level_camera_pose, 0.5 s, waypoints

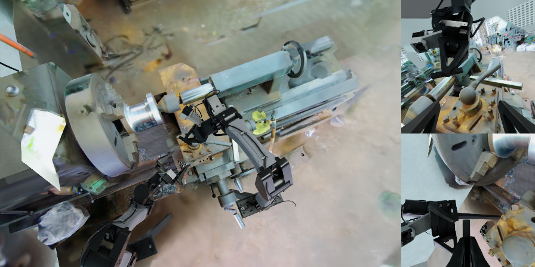R -65 816 175, -80 51 -32, 23 75 62, 9. L -96 848 93, 72 -5 69, 67 31 -67, 80. Camera 2098, -1 97 24, 100 1 0
R484704294420551468523575562009 L476712273572495569567531433080

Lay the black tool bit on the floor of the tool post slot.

R483694289415539464513581557000 L476698277561479576578529445080
